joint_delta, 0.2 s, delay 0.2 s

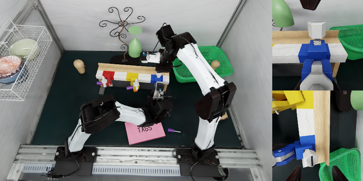R joints 27 110 119 -77 -1 -59, 387 -108 254, 33 17 -93, 94 -11 32, 51. L joints -70 122 71 30 -63 -19, 319 -108 145, 98 -8 -17, -8 -100 0, 32. Camera -153 -1 861, 54 1 -84, 2 -100 0

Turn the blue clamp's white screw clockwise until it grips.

R500500500500500500499 L509518472633493586468
